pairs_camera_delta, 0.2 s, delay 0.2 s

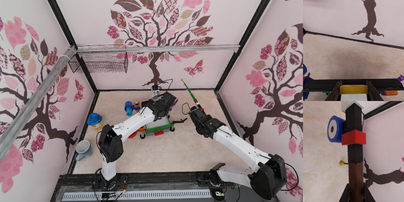R 348 120 799, 52 -11 85, 64 -60 -48, 20. L 18 -6 826, -20 -33 92, 97 -19 14, 36. Camera 888, -1 -64 -77

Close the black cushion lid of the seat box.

R: grip=-20 | L: position x=+10 y=+52 z=-32 rotation rx=+2.2 ry=-0.6 rz=-0.5 grip=-3
